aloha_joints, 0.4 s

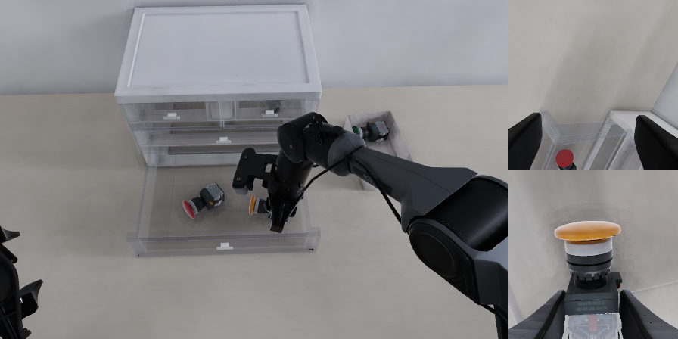R joints 27 128 -97 6 58 -44, 367 -24 41, 1 11 -99, 97 -26 -1, 36. L joints 20 46 -29 -14 42 -81, 208 348 190, 60 9 -79, 72 36 59, 66. Camera 12 32 697, 56 -1 -83, -2 -100 0
[0.356, 0.804, -0.504, -0.252, 0.738, -1.415, 0.67, 0.470, 2.241, -1.687, 0.108, 1.018, -0.769, 0.37]

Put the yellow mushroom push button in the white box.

[0.356, 0.804, -0.504, -0.252, 0.738, -1.415, 0.68, 0.457, 2.114, -1.633, 0.111, 1.012, -0.799, 0.32]
